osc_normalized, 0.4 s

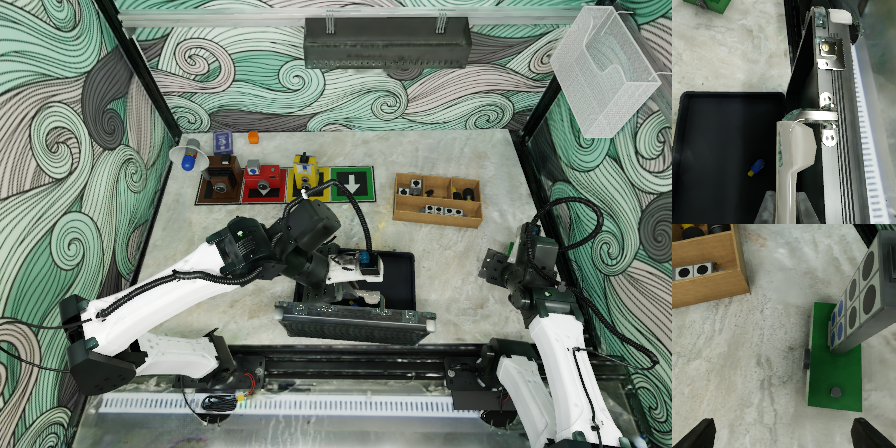R 225 -352 112, 64 -18 -75, -31 -95 -4, 76. L 104 12 254, -4 -64 -77, -100 7 0, 10. Camera -136 26 888, 52 2 -85, 1 -100 -2

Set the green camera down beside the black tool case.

[-0.040, -0.113, -0.162, -0.010, -0.013, -0.082, -0.67, 0.000, 0.000, 0.000, 0.000, 0.000, 0.000, 1.00]
